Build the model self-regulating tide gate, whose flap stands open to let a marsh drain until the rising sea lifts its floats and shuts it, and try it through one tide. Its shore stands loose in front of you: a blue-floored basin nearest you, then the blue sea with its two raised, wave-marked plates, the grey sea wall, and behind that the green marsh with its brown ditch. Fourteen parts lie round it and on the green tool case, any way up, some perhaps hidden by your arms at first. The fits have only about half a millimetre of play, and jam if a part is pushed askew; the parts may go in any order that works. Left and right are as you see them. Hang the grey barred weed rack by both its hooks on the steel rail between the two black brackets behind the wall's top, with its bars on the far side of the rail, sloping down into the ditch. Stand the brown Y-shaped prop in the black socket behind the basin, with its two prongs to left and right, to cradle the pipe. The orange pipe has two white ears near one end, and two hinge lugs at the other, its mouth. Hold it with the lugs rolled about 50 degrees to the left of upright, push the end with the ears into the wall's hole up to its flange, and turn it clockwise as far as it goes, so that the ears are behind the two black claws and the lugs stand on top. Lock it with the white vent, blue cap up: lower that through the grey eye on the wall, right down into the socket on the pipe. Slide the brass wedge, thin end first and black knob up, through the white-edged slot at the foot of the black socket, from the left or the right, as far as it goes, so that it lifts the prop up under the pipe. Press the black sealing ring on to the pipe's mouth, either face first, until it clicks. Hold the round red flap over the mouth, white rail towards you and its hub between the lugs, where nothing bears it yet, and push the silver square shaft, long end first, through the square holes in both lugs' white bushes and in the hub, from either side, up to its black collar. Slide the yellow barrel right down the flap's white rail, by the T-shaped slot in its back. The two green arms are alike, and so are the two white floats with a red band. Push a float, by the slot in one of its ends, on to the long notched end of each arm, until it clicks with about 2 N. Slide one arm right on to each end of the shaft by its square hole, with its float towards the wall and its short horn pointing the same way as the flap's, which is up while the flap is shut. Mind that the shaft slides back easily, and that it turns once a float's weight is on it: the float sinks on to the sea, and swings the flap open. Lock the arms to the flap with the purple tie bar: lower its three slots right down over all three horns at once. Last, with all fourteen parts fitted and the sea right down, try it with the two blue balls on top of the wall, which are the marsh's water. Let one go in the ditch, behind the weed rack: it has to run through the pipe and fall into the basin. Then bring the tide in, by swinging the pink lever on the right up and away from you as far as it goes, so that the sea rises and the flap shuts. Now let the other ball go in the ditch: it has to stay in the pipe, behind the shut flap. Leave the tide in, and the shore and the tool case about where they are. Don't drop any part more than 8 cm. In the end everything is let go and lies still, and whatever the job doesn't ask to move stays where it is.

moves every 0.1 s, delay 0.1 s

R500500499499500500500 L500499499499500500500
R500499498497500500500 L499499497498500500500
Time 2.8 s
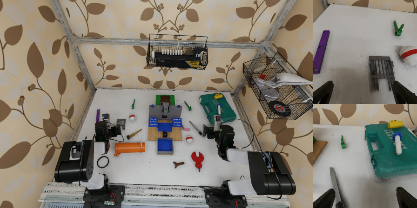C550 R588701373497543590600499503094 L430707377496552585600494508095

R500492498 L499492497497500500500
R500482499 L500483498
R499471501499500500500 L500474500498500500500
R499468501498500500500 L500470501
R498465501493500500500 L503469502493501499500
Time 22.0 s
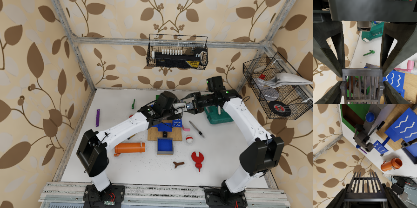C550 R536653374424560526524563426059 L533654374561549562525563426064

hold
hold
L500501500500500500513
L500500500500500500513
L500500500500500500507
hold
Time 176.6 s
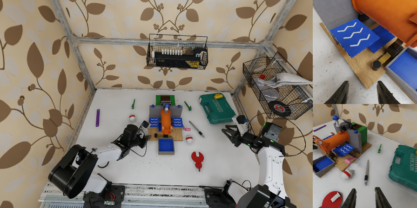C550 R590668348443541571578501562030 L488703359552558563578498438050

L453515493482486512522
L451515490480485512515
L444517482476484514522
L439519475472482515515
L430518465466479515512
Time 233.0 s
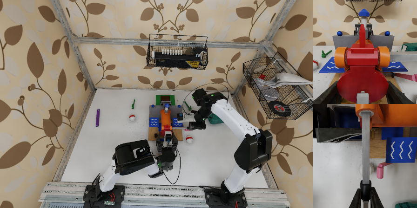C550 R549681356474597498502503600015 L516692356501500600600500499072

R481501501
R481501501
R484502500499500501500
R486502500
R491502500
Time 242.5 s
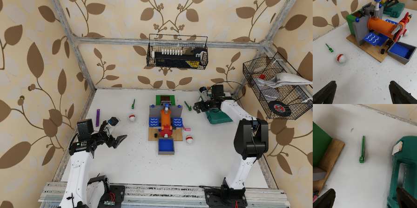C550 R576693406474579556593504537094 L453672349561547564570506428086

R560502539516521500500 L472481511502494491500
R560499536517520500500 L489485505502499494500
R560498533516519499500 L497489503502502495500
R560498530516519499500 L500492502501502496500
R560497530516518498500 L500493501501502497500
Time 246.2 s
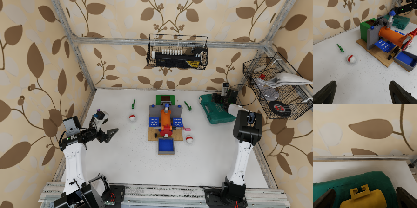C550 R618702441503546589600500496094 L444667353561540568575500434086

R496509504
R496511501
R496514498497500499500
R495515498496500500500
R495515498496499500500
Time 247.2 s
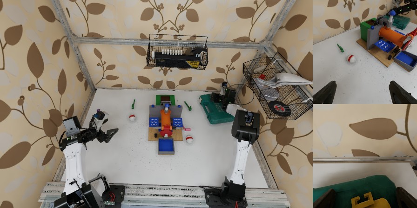C550 R617704443503547588600500497094 L444667353561540568575500434086

R500502499
R500502499
R500502499
R500502499
hold
hold
R500502499
R500502499
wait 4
R500500500500500500460
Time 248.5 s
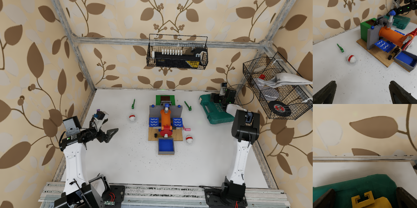C550 R617705443503547588600500497094 L444667353561540568575500434086

R500500500500500500460
R500500500500500500460
R500499500500500500460
R500499500500500500460
R500499500500500500460
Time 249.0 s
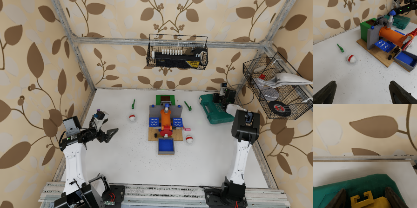C550 R617705443503547588600500497061 L444667353561540568575500434086

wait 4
R501496500500501500490
R502492500500502499490
R504485495501506498490
R506477491502510497490
R510475478503514497490
R514474468503516496490
R520474460504517496490
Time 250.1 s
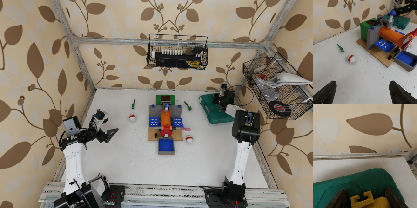C550 R618704438511549587599497490061 L444667353561540568575500434086

R525473458504518495490
R529473457505517495490
R532473455506517495490
R533473453507516495490
R538473451507517495490
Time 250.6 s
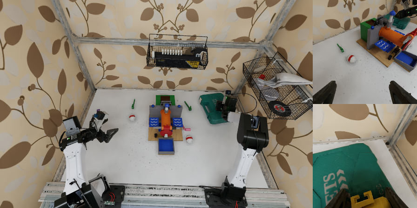C550 R622704419527550582596490474061 L444667353561540568575500434086

R540473450507516495490
R539473449508516495490
R536473449508514495490
R534473450509513495490
R531475454509511495490
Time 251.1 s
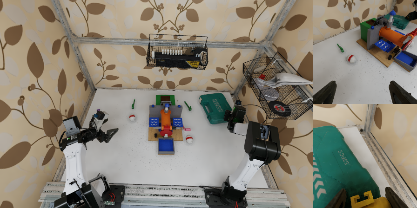C550 R633703396543550575590486458061 L444667353561540568575500434086

R529475457510510495490
R523478465511506497490
R518480471512502498490
R508486485512496500490
R499491496511492502490
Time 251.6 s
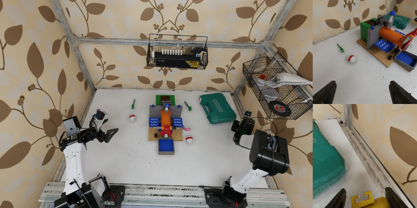C550 R641705377551548571585486449061 L444667353561540568575500434086

R489495509510488504490
R483500515509486505490
R480507516506486506490
R478511515504487506490
R480508514505489505490
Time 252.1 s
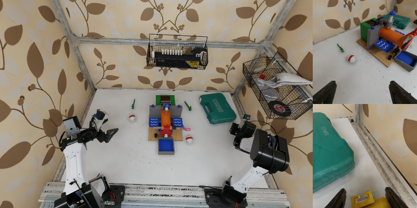C550 R637710378538548579591494459061 L444667353561540568575500434086

R483506514505491505490
R486504513506493503490
R490503511506495502490
R494501509506497501490
R497501507505498501490
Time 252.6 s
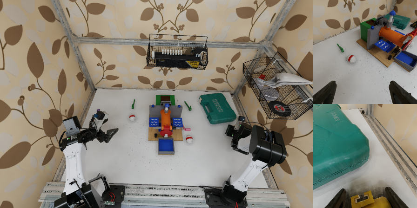C550 R632717380529551581594498467061 L444667353561540568575500434086

R497499506505498501490
R497500505504499501490
R497500503503499501490
R497500502
R497500501
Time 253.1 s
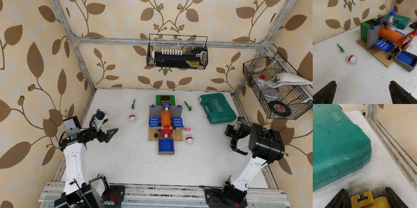C550 R632718381529548583595498468061 L444667353561540568575500434086

R497500501
R497500501
R497500501
R497500501
R498500500
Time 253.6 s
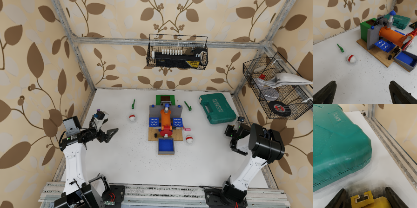C550 R632718381529547583595499468061 L444667353561540568575500434086

hold
hold
hold
hold
hold
R501500500500500500514
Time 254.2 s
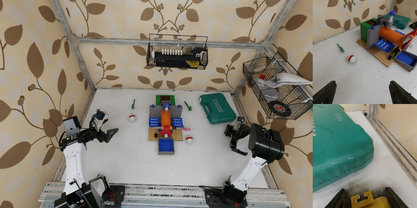C550 R631718381528547584595500469061 L444667353561540568575500434086

hold
hold
R501500500500500500491
R501500500500500500491
R501500500500500500495
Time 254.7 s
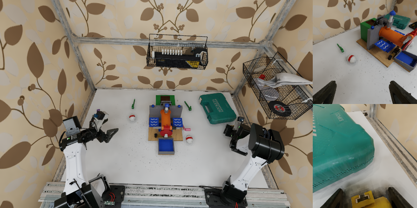C550 R631718381527547584595500469067 L444667353561540568575500434086

hold
hold
hold
R501500500500500500513
R501500500500501500513
R501500499500501500507
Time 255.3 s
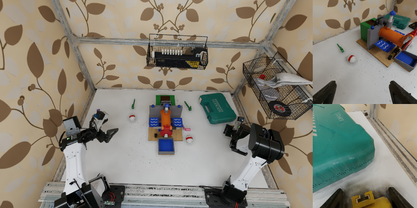C550 R631718381527547584595500469073 L444667353561540568575500434086

R500499498
R499496493499501500500
R498493488
R495487480498500501500
R493481476
R493477478499497500500
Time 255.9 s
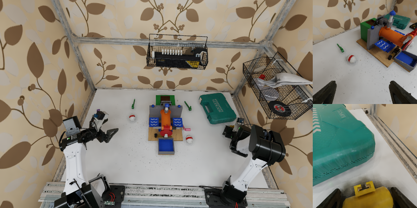C550 R629718378526549583595501470077 L444667353561540568575500434086

R495477480499495499500
R497484483498492499515
R497490485497489499515
R496495487496485499509
R495497488496483500500
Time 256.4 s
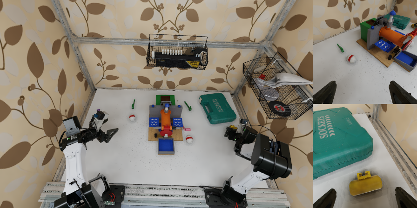C550 R629711371521549584597501476091 L444667353561540568575500434086

R496494490498482500500
R497489493501483499500
R499485497503486498500
R500484500504489498500
R500485502503492498500
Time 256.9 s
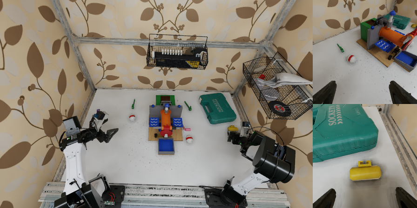C550 R629712366506553585600502491092 L444667353561540568575500434086

R501486503503495498500
R500487503503497498500
R501488503503498498500
R502488503503499498500
R503488503503499498500
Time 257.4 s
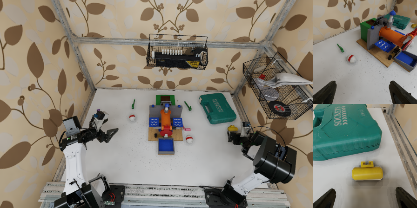C550 R629711367502552585600503496092 L444667353561540568575500434086

R503489503502499498500
R503492502
R501496501
hold
hold
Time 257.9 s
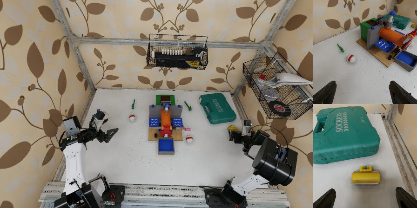C550 R629708367502550586600501497092 L444667353561540568575500434086

hold
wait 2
R501500503501500499500
R501501506502500498500
R502506510
R502512514
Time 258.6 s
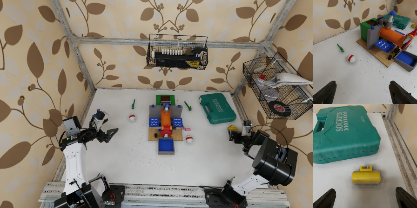C550 R630708368502550586600501497092 L444667353561540569575500434086

R503518517
R501519520
R500516521501501500500
R500514520
R500510515
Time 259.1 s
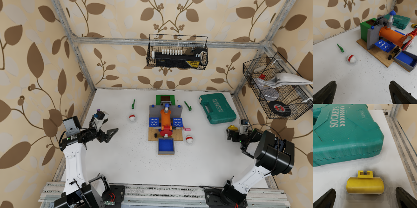C550 R630714373501550586600500499092 L444667353561540569575500434086

R500509511
R500507507
R500506505
R499505503
R499506502
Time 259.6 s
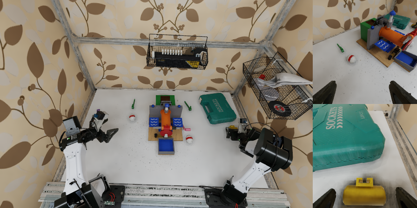C550 R630715376502549587600500498092 L444667353561540569575500434086

R499505501
R500504500
hold
hold
hold
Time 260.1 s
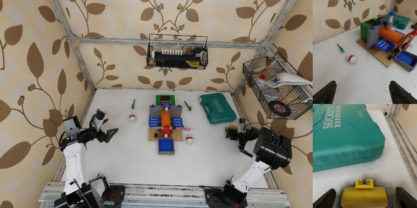C550 R630716377503549587600500497092 L444667353561540569575500434086

R499502499
R499502499
R499502499
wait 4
R499501499499499500460
R499501499499499500460
R499501499499499500460
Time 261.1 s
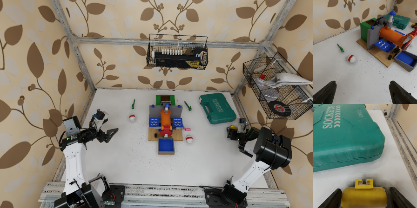C550 R630717377503549587600500497067 L444667353561540569575500434086

R499501499499499500460
R499501499499499500460
R499501499499499500460
hold
hold
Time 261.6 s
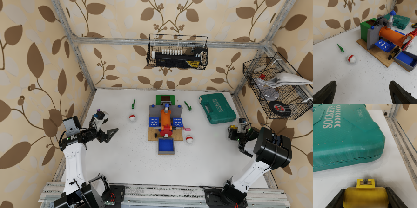C550 R630717377503549587600500497060 L444667353561540569575500434086

hold
hold
hold
hold
hold
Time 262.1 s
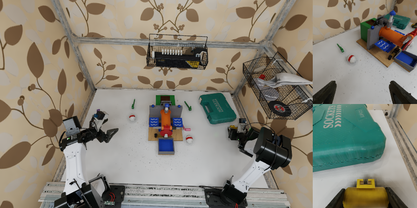C550 R630717377502550587600500497060 L444667353561540569575500434086

R499499498499501501490
R499498498
R505490499499504500490
R512481500501508498490
R520469503504515496490
R527458506507522493490
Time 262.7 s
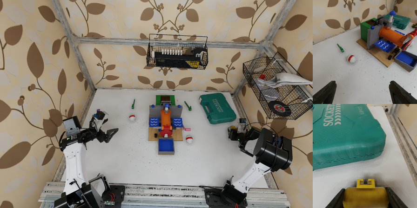C550 R630716375504553585600501495060 L444667353561540569575500434086

R523455509508524494490
R517457510508524495490
R509464510506522498490
R505468510505520500490
R501469510504518500490
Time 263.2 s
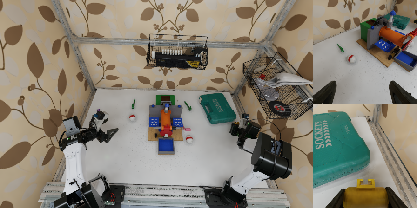C550 R632706377523551583597496476060 L444667353561540569575500434086

R498470510504518500490
R495473508504517501490
R492475507503516501490
R490476504503516501490
R487475504502516500490
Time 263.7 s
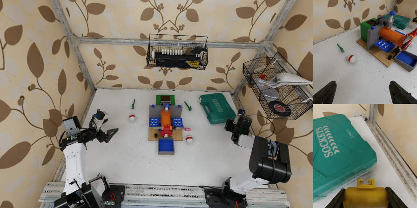C550 R625702379531556577593497464060 L444667353561540569575500434086

R483475502502515500490
R481475501502515499490
R479477497501514498490
R476477495500514497490
R474477491500513496490
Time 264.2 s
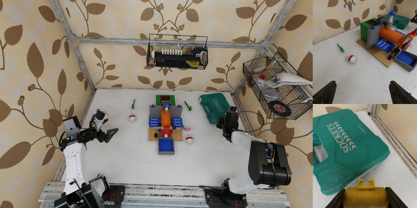C550 R611699379537562570590494458060 L444667353561540569575500434086

R472476488500513495490
R470476483500512493490
R468476480500511491490
R466474476501508488490
R465474474502506486490
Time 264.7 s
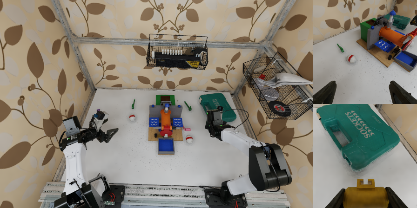C550 R592696373542566562589483458060 L444667353561540569575500434086

R467473473504504485490
R468472473505502485490
R471472474507500485490
R472473475508499485490
R471475475509496485490
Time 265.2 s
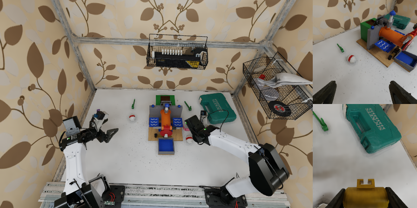C550 R573692361547562563588466468060 L444667353561540569575500434086

R468477475510494485490
R462482474511490486490
R456487473511488488490
R449492473512486493490
R444496475513485499490
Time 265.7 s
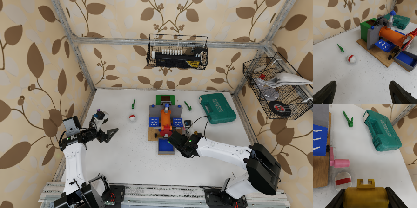C550 R554690348541554574587452487060 L444667353561540569575500434086

R450498482512488504490
R456498488512491509490
R465496498511496512490
R469494503511499514490
R474493506510500514490
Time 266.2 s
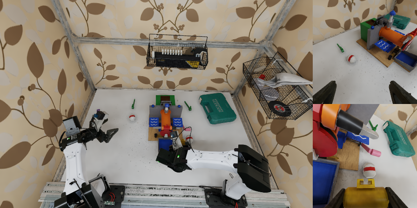C550 R538693339526552582588453502060 L444667353561540569575500434086

R476492507509501514490
R477492507508501514490
R478492507507501513490
R479493507507501513490
R479493508506502513490
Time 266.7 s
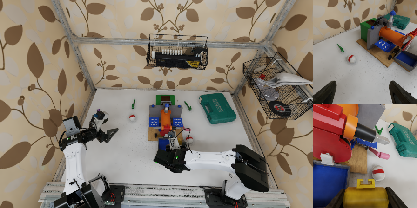C550 R532693340520551583592462502060 L444667353561540569575500434086

R480493508506502513490
R480492508506502513490
R481492508506502514490
R481491508506502514490
R481490509506502514490
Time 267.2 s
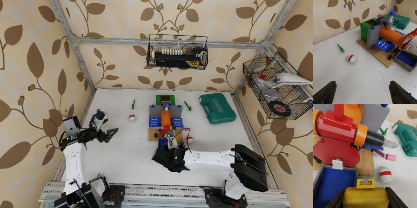C550 R528693341515552584595470502060 L444667353561540569575500434086

R481490510506502513490
R482489510506502514490
R482489511506502513490
R483488511506502513490
R483487511506502513490
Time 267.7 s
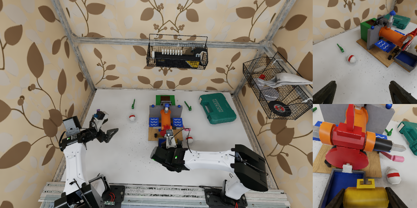C550 R524693342510553585598479502060 L444667353561540569575500434086

R483486512506503513490
R484485513506503514490
R484484515506503514490
R485485515506503513490
R486484514506503513490
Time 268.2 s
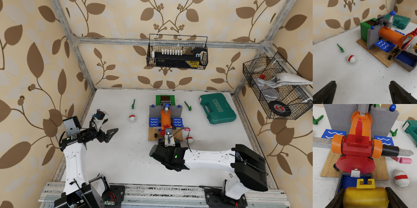C550 R520692343505552585599487502060 L444667353561540569575500434086

R486483514507503513490
R488484513506503511490
R490485512506504510490
R491486510506504509490
R492487510506503508490
